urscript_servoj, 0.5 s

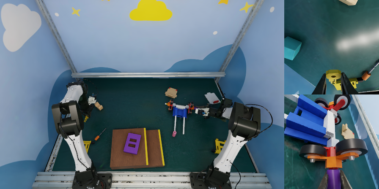R joints -22 121 62 -1 -62 -108, 437 -328 39, 56 72 -41, 69 -13 71, 20. L joints 13 122 100 -76 -5 31, 363 405 69, -16 6 -99, -31 -95 -1, 23. Camera -126 36 892, 63 1 -78, 0 -100 -1
servoj([-0.3766, 2.1175, 1.0876, -0.0165, -1.0782, -1.8770]) # right
rq_move(200) # right
servoj([0.2188, 2.1281, 1.7408, -1.3187, -0.0931, 0.5408]) # left
rq_move(191) # left

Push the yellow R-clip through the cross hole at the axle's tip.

rq_move(255) # right
servoj([0.1113, 2.2281, 1.8913, -1.2815, 0.0968, 0.5730]) # left
rq_move(255) # left
